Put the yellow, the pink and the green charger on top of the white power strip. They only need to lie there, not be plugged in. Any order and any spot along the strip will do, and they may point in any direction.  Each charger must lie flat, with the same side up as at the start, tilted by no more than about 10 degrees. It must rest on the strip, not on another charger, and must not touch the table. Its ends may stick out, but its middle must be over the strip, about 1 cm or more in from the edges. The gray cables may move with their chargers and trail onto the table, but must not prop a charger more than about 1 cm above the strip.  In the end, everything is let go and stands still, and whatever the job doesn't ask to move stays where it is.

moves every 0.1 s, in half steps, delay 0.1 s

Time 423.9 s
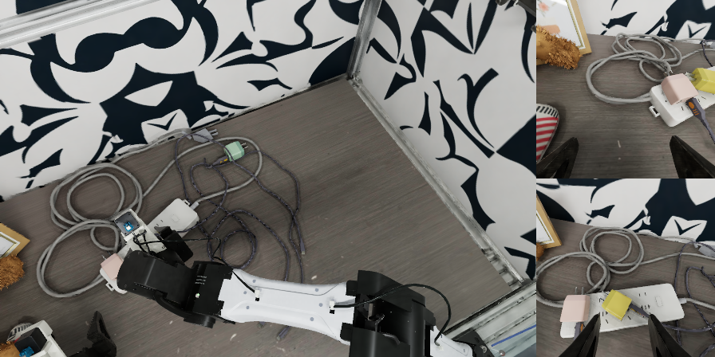C562 R438664302442551564575501566049 L404681265467542585591491540095

R562504541497498495500
R565500556495500496500
R563496562496500499500
R563502562495500496500
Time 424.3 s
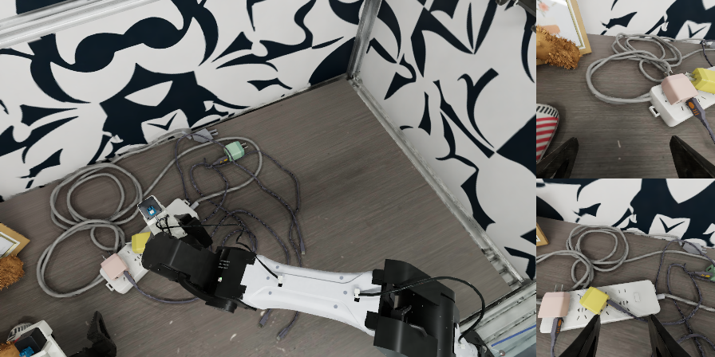C562 R449662310445553564576501565049 L404681265467542585591491540095

R542508543
R535514546
R536522551495496496500
R546528564494498495500
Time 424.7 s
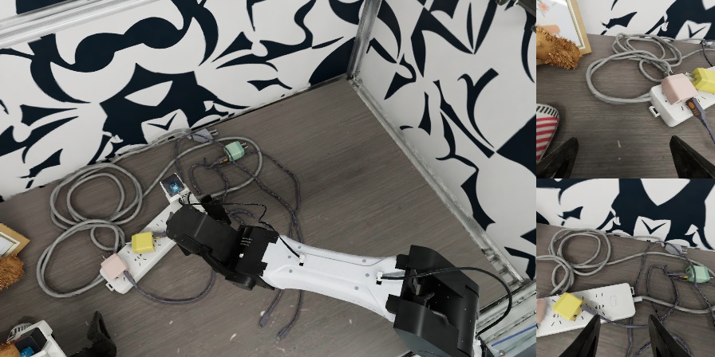C562 R456662317447554565578501563049 L404681265467542585591491540095

R536520554
R531520557497498498500
R526522558497496498500
R527530569495496496500
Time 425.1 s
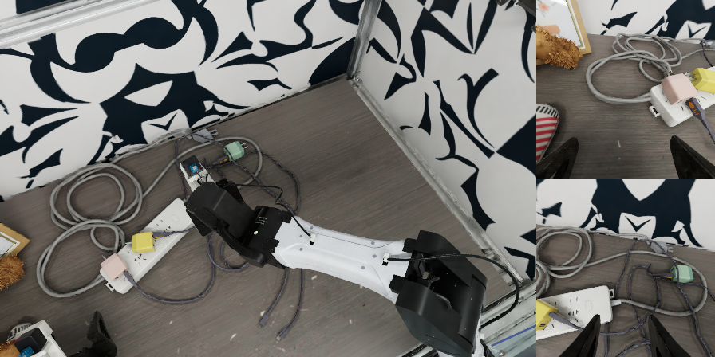C562 R463664328449556565579501561049 L404681265467542585591491540095

R521530554495496496500
R517538562495498496500
R509546566494496495500
R507554579494496495500
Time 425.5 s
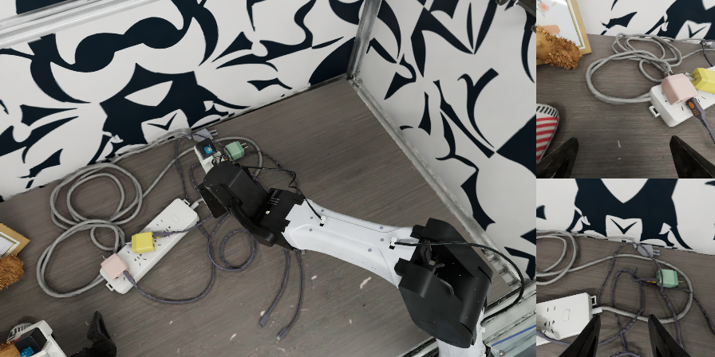C562 R468664336451556566581501559049 L404681265467542585591491540095

R506556563493496492500
R515564565492498491500
R514566567492498491500
R514568572492496491500
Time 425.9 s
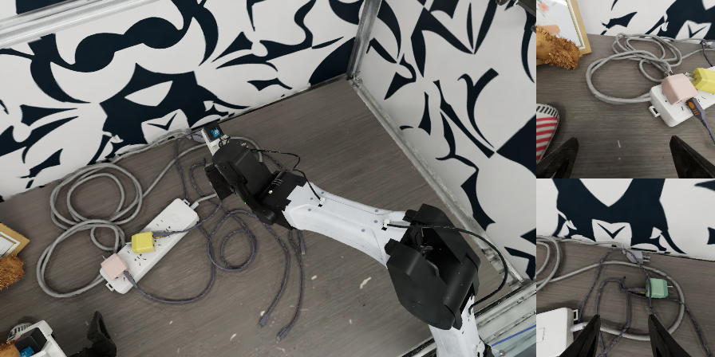C562 R469666348452556567582501558049 L404681265467542585591491540095

R514568560490496490500
R519570550489498489500
R514566541489496491500
R509564537489496491500
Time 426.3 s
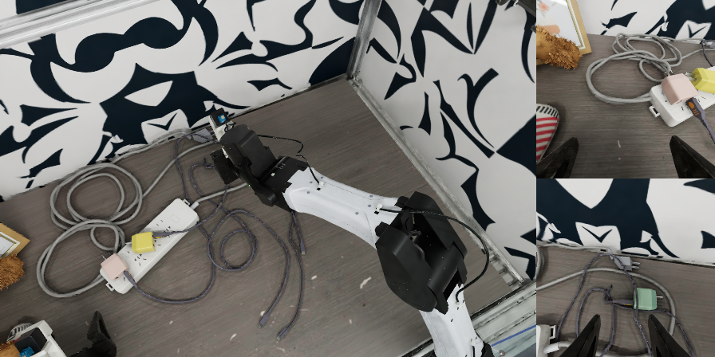C562 R472668357453557568583500556049 L404681265467542585591491540095

R511566534489496491500
R511564531490496490500
R510564526489496491500
R508560522489496491500
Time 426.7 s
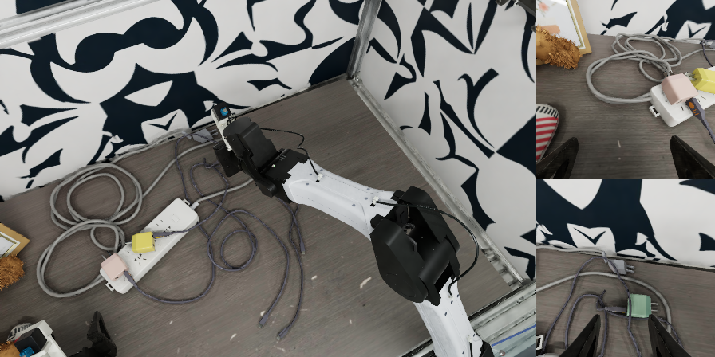C562 R473670362454557568583500556049 L404681265467542585591491540095

R510560520489496491500
R511562521489496491500
R511562521489496491500
R509562517489496491500
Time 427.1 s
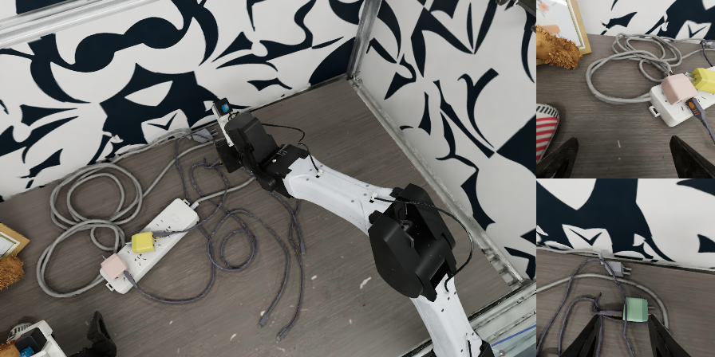C562 R473670364454558568583500556049 L404681265467542585591491540095

R507562511491496493500
R505558507491496493500
R505558504491496493500
R505558504491496493500
R505558504491496493500
R505558504491496493500
R505558504491496493500
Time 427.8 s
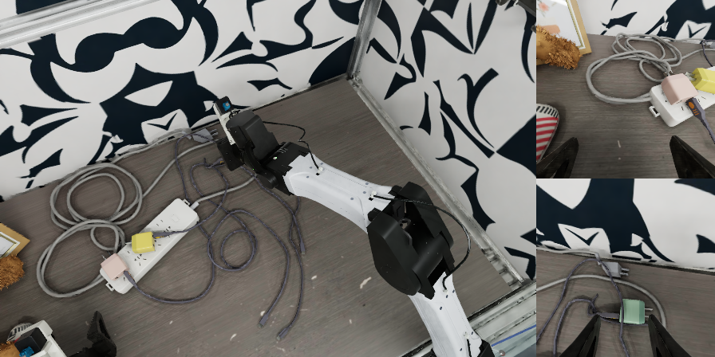C562 R474671365455558567583499556049 L404681265467542585591491540095

R506550505492498494500
R505532504494498495500
R502506504
R498492503
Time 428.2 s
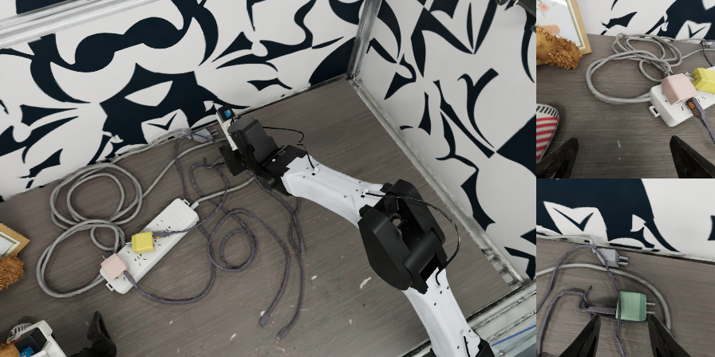C562 R475679365456563564582499557049 L404681265467542585591491540095

R498492503
hold
hold
hold
R502512491494494498478
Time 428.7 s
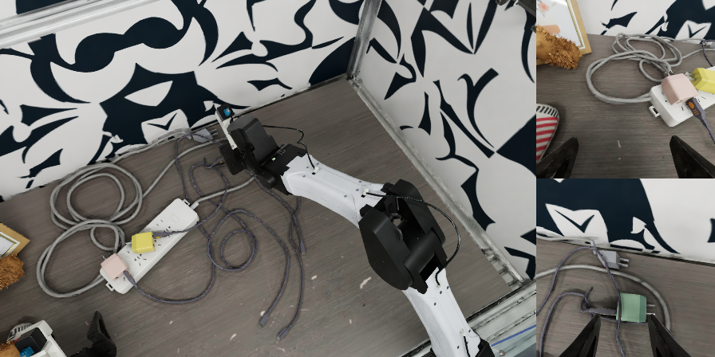C562 R475678366456562564582499558049 L404681265467542585591491540095

R501526483491488493478
R503544474486480489488
R503554470483476486500
R502556471483476486500
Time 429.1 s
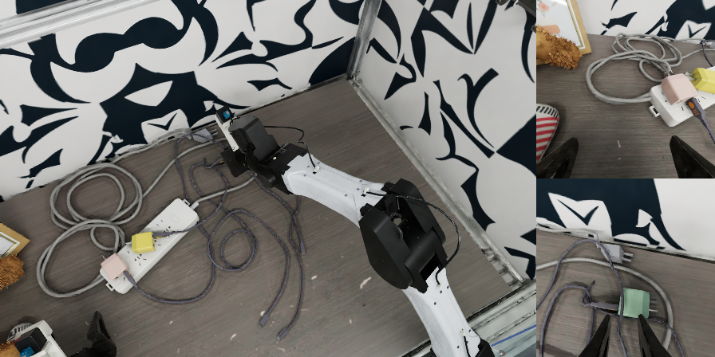C562 R475681363453567558578499563028 L404681265467542585591491540095

R503554477486484489500
R500542484492490494500
R497532488497494498500
R497526490
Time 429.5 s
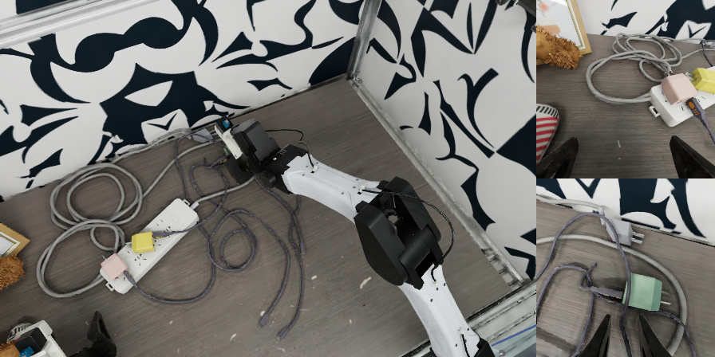C562 R475688361453572552574499568028 L404681265467542585591491540095

R499528492
R499534492498496499500
R499538492
R499536492
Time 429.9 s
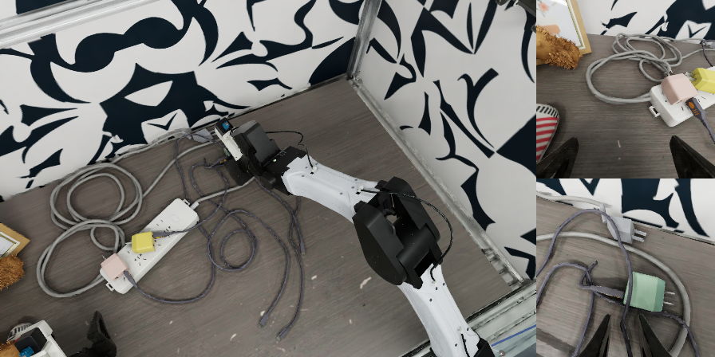C562 R475690361453572551573499569028 L404681265467542585591491540095

R499528492
R499520492
R499516494
R501516493
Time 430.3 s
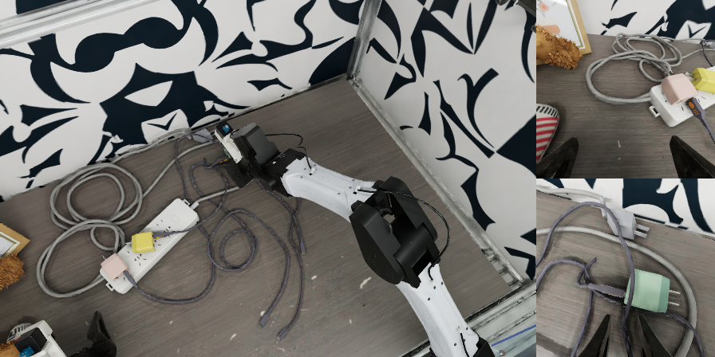C562 R475691361453572551573499569028 L404681265467542585591491540095

R501516493
R501518493
R501516493
R501516493
R501516493
R501516493
R501516493
R501514493
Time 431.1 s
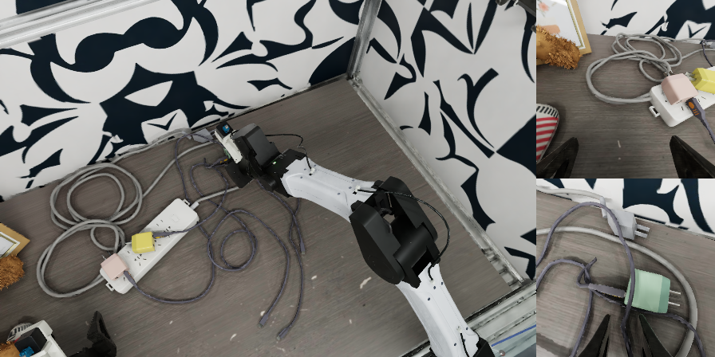C562 R475692361453572551572499569028 L404681265467542585591491540095

R499510494
R497504498
R497502498
R497502498
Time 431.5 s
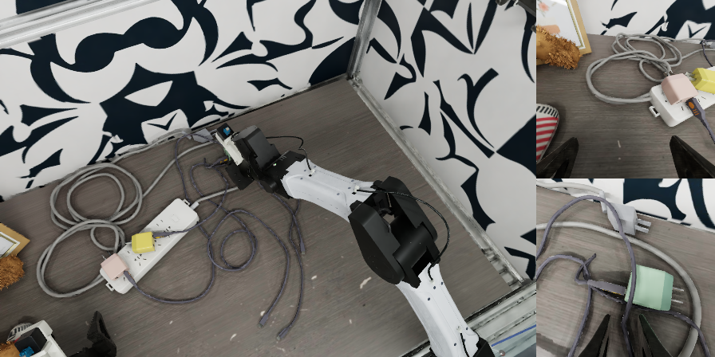C562 R475693360453572550572499569028 L404681265467542585591491540095

hold
R497502498
R497502498
R497502498
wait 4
R500498500500500500472
R500498500500500500472
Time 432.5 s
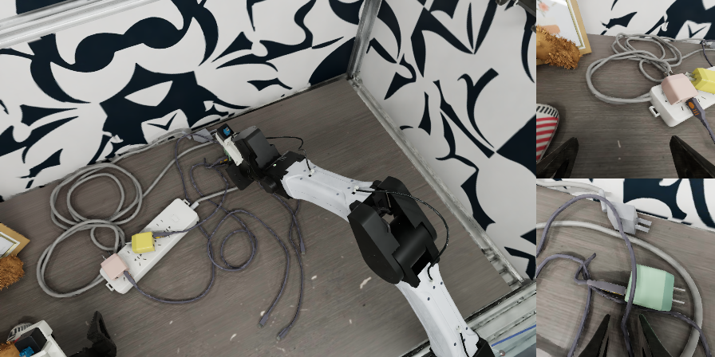C562 R475693360453572550572499569011 L404681265467542585591491540095

R500498500500500500489
hold
hold
hold
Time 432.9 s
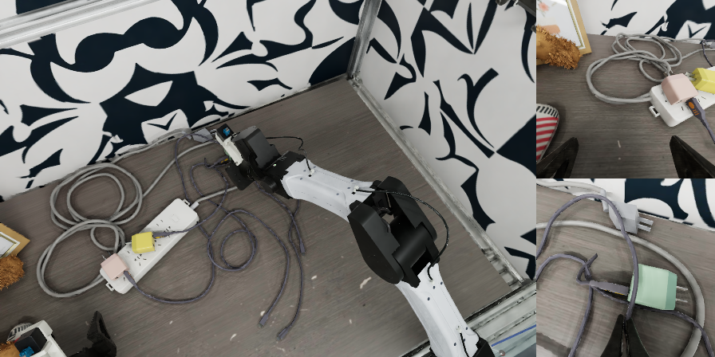C562 R475693360452572550572500569004 L404681265467542585591491540095

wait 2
R506480505502496504497
R511464511505492507497
R529454525509484512497
R550444540513480515497
R568444553515478517497
R577444563518480519497
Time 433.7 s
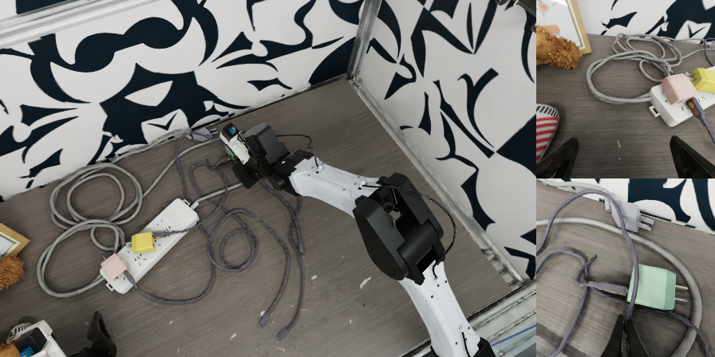C562 R480694362444570545565503576004 L404681265467542585591491540095

R553444552518486516497
R549452551519488515497
R544460547519490512497
R545466546517490511497
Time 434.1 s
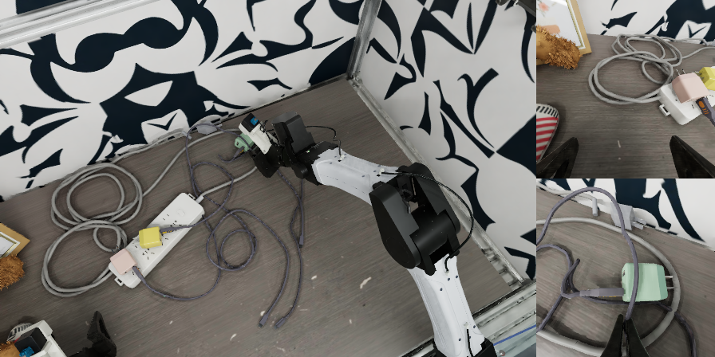C562 R487692368436564543559504581004 L404681265467542585591491540095

R540472539514494508497
R537486537511498506497
R532500530506500502497
R526508525
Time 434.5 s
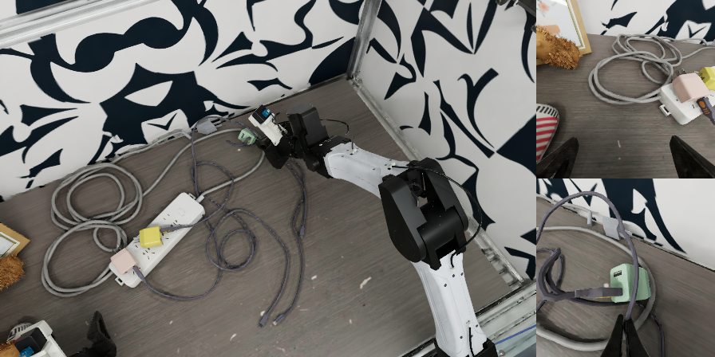C562 R491689374432558544556502583004 L404681265467542585591491540095

R521514522
R521516522
R522520520
R522524520
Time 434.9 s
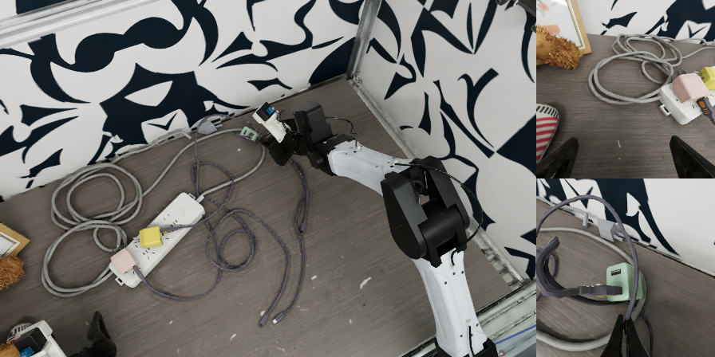C562 R493689376431556545555501584004 L404681265467542585591491540095

R524528519
R522526514497504495497
R521526512497504495497
R521528512497504495497
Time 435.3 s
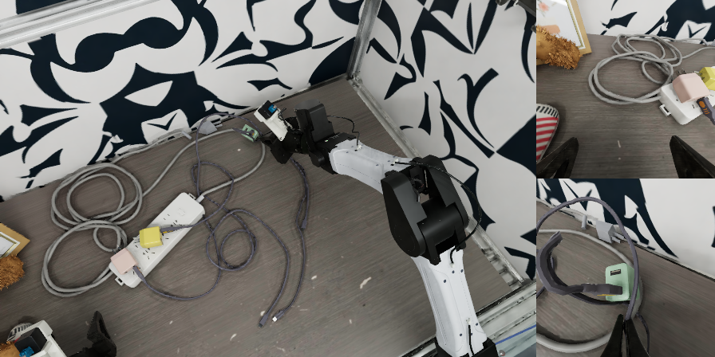C562 R493689377430555544554501584004 L404681265467542585591491540095

R521528512497504495497
R521528512497504495497
R521526512497504495497
R521526512497506495497
R521526509497506495497
R521528509495506493497
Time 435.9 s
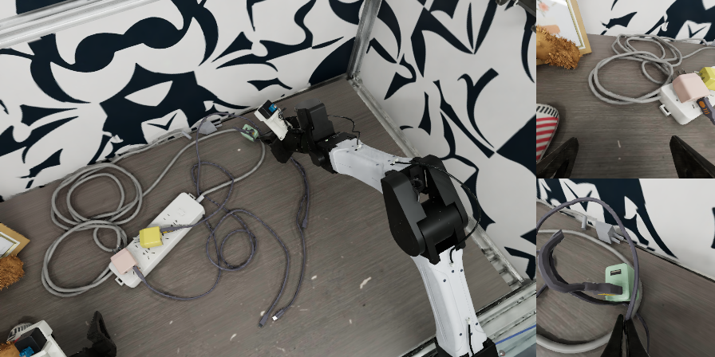C562 R493689377429555544554502584004 L404681265467542585591491540095

R521528509495506493497
R521528509495506493497
R521528506495506493497
R521528506495506493497
R520528503495506493497
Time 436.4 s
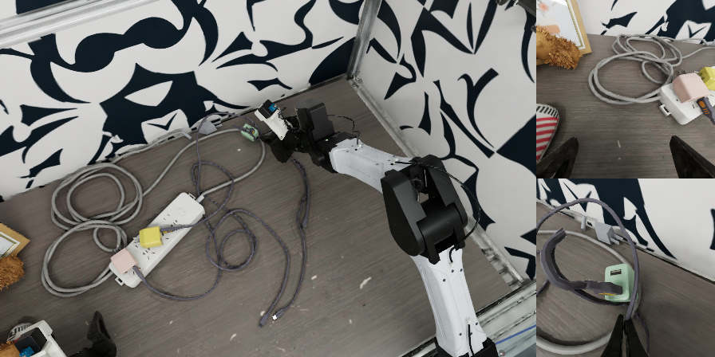C562 R493688378429555545554501584004 L404681265467542585591491540095

R520528503495506493497
R520528503495506493497
R520528503493506492497
R520528503493506492497
R520528503492506494497
R520528503492506494497
R522528502492506494497
R520528500492506494497
R520528500492506494497
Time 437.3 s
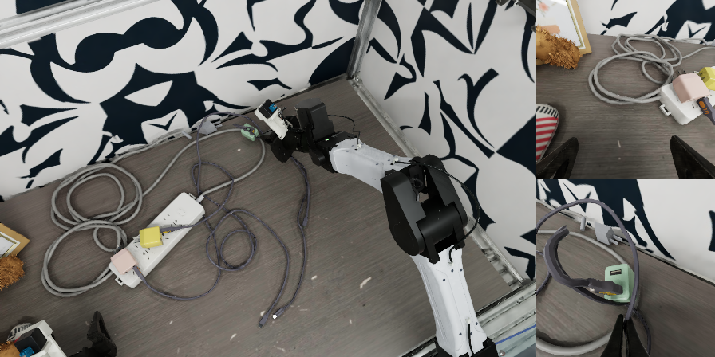C562 R493688378429554545554500584004 L404681265467542585591491540095

R520528500492506494497
R520528500492506494497
R520528500492506494497
R518528499492506494497
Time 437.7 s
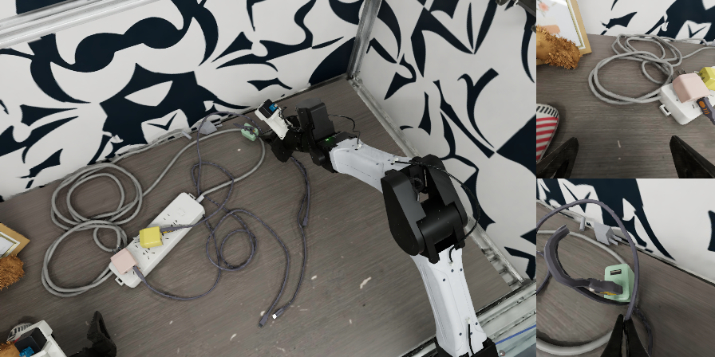C562 R493688379429554545554500584004 L404681265467542585591491540095

R518528499492506494497
R515528497492504494497
R515528497492504494497
R514528495492504494497
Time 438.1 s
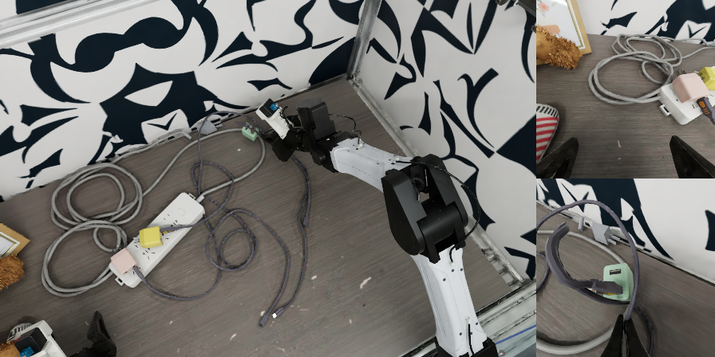C562 R494688379429554546554500584004 L404681265467542585591491540095

R514528495492504494497
R514528495492504494497
R512528497492504494497
R512528494492504494497
R511528496492504494497
R511528496492504494497
R511528496492504494497
R509528495492504494497
R509528495492504494497
R509528495492504494497
R509528495492504494497
R509514492492506494497
R507500491492508494497
R503474487493512492497
R501452483492516491497
R493430477492518491497
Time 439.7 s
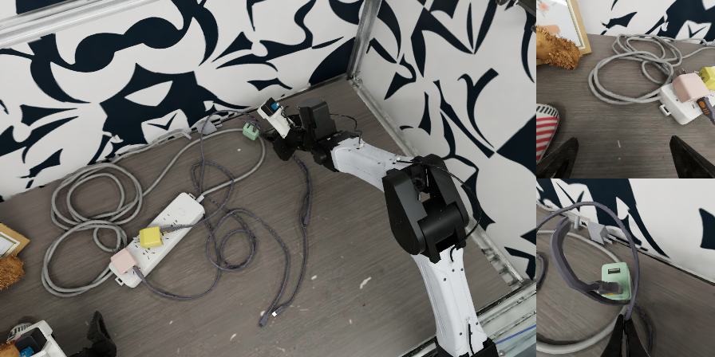C562 R495688380432556547557500582004 L404681265467542585591491540095

R482408471494516495497
R468384467497514500497
R455364467502512504497
R454362477507506511497
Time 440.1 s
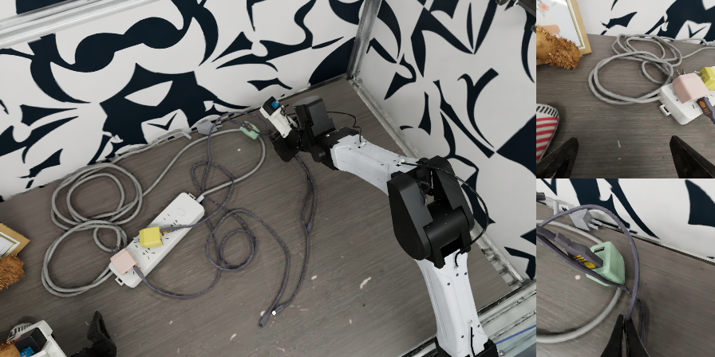C562 R499690376446569549568501574004 L404681265467542585591491540095

R452356490515500517497
R457362497518496519497
R456370498520494520497
R454372497521492522497
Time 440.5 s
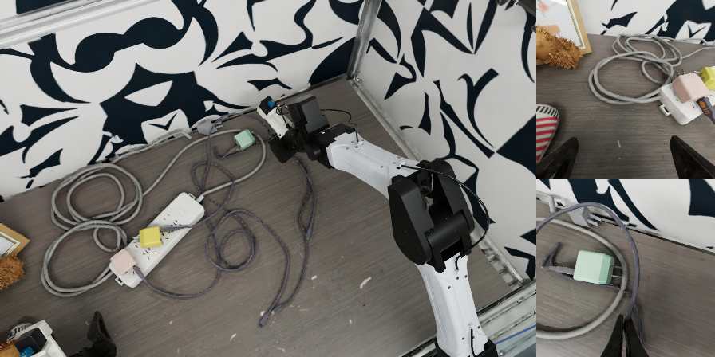C562 R499688375450571549570501571004 L404681265467542585591491540095

R452370500523492523497
R452368500523490523497
R450368499523490523497
R450368499523490523497
R452368500523490523497
R452368500523490523497
R450368499523490523497
R450368499523490523497
R452368500523490523497
R450368499523490523497
R450368499523490523497
R450368499523490523497
R452368500523490523497
R450368499523490523497
R453374501523490523497
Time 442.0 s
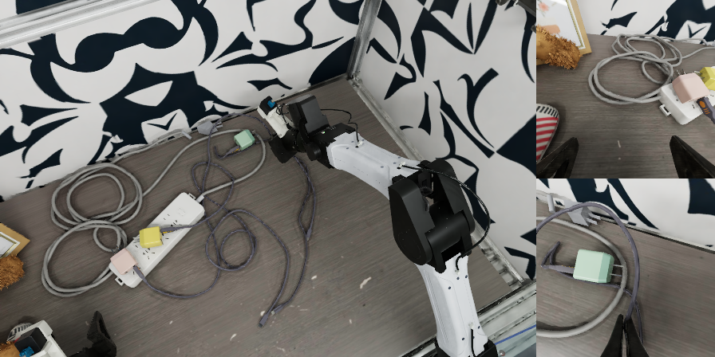C562 R499686375450571550570500571004 L404681265467542585591491540095

R454384500521490522497
R457392499520492520497
R457394499520492520497
R457394499520492520497
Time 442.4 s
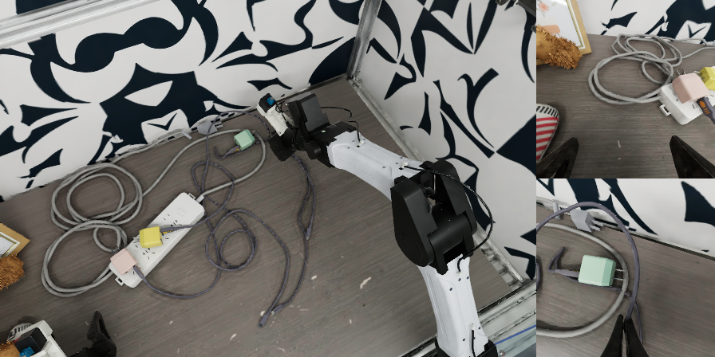C562 R499685375449570550570500571004 L404681265467542585591491540095

R457394499520490520497
R447396486516490518497
R435396472515488517497
R419400451513486513497
R408402433510486510497
R424404445510488510497
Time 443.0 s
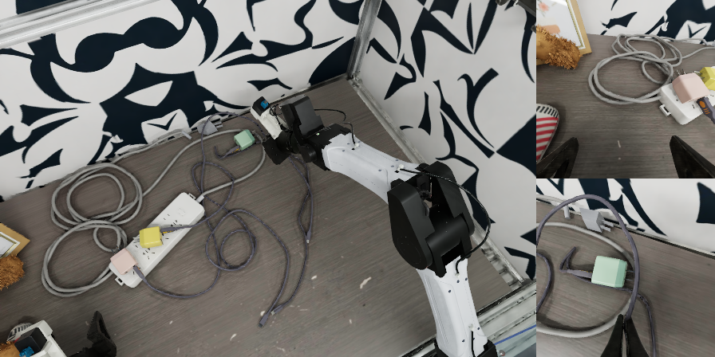C562 R492684370449571548568500573004 L404681265467542585591491540095

R429418444508488509497
R436432442505490507497
R446434455507492508497
R445450450504490508497
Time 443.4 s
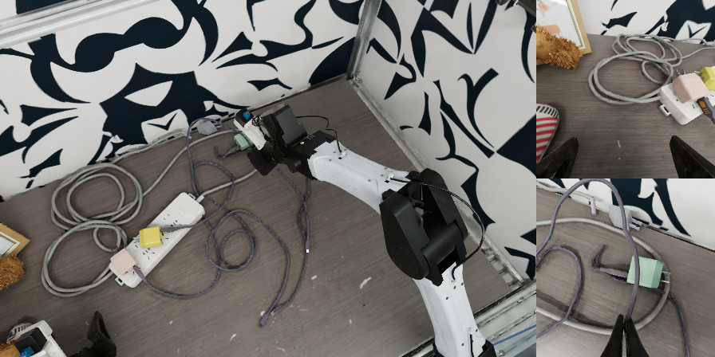C562 R486685362450574544566499575004 L404681265467542585591491540095

R447460448502488507497
R454466451502490507497
R460478454501490506497
R466486458501490506497
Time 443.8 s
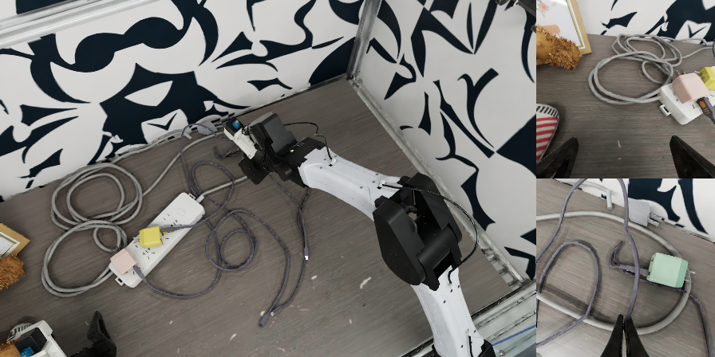C562 R482687357451576542564498577004 L404681265467542585591491540095

R469484465502490507497
R469484468501490508497
R467478474503490510497
R464476474504490511497
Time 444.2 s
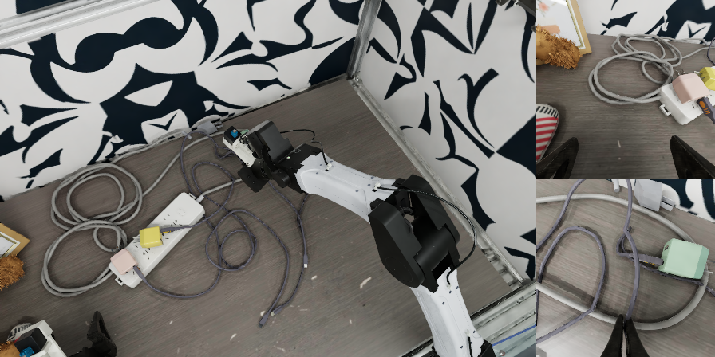C562 R483690355453578540563498577004 L404681265467542585591491540095

R463478476504490511497
R464482474503490510497
R463480476503490510497
R463484476503490510497
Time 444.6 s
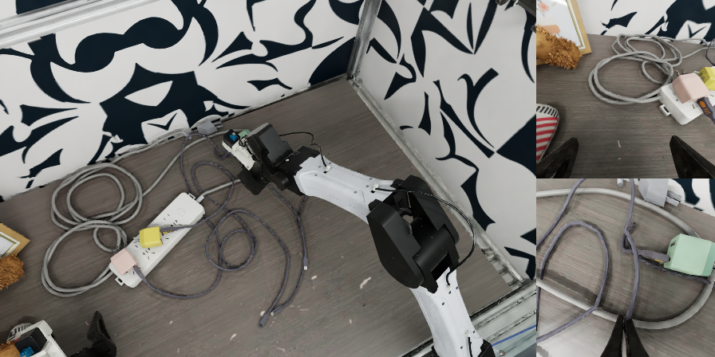C562 R482691353453579540563498578004 L404681265467542585591491540095

R464484477503490510497
R466484478503490510497
R468482480503492510497
R466482481503492510497
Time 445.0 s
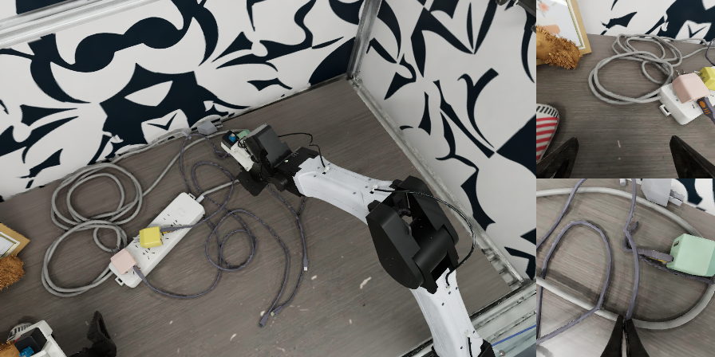C562 R482691353453579539562498578004 L404681265467542585591491540095

R466482481504492511497
R466482481504492511497
R466482481503492510497
R466478481503490510497
R465476483503490512497
R465478483503490512497
R465478483503490512497
R465478483503490512497
R465476483503490512497
R465478483501490511497
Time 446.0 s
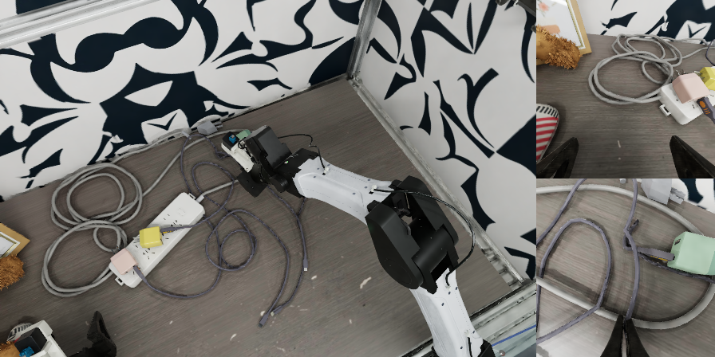C562 R482692353453579540562498578004 L404681265467542585591491540095

R470478484503492510497
R471478485503492510497
R473478486503492510497
R474478487503492510497
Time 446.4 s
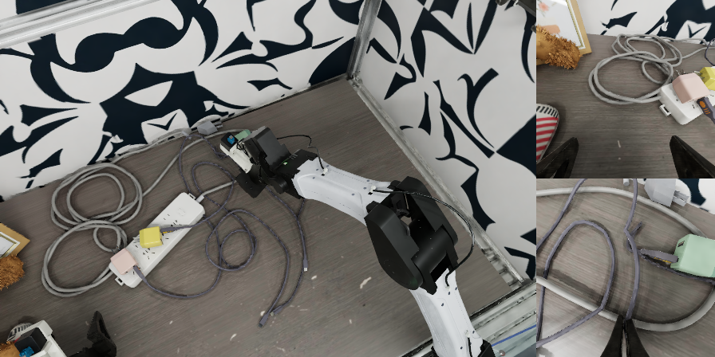C562 R481692352452578540562498579004 L404681265467542585591491540095

R474478487503492510497
R474478487501492508497
R476478486501492508497
R476478486501494508497
R476480486501492508497
R476480486501492508497
R476480486501492508497
R474478487501492508497 L502498507496508502500
R476480486501492508497 L505498514493516502500
R476480489501494508497 L507496523486530505500
R479480491502494507497 L510492533482540506500
R481480492502496507497 L517496534477548507500
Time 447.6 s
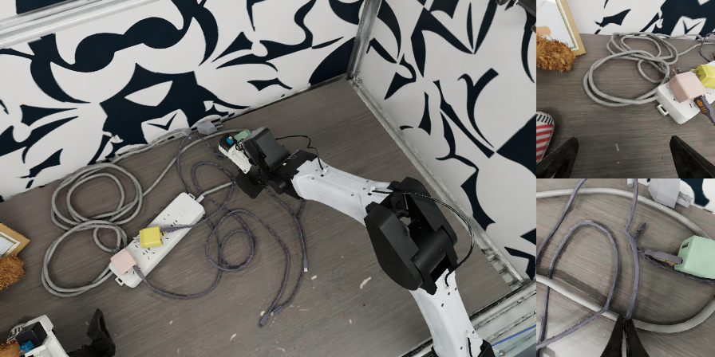C562 R480692352451578539561499579004 L404680267473544585594493534095

R481480492504496508497 L525506533472554506500
R481480492502496507497 L530518526469556504500
R482480494502496507497 L533528523466556504500
R482480494502496507497 L536534518466556504500
